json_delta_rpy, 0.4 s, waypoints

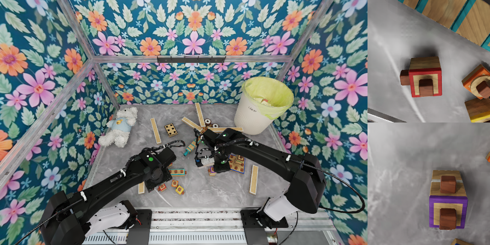R 201 -111 121, -9 -5 -100, 99 6 -9, 37. L 141 173 102, 3 -2 -100, 49 -87 3, 68. Camera -46 62 799, 62 0 -78, 0 -100 0

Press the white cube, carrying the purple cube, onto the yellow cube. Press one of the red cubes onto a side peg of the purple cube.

{"right": {"position": {"x": 13.1, "y": 4.3, "z": 5.3}, "rotation": {"roll": 2.4, "pitch": -4.1, "yaw": 0.6}, "grip": 0.40}, "left": {"position": {"x": -6.8, "y": 3.7, "z": -7.3}, "rotation": {"roll": 1.1, "pitch": 1.5, "yaw": 0.7}}}
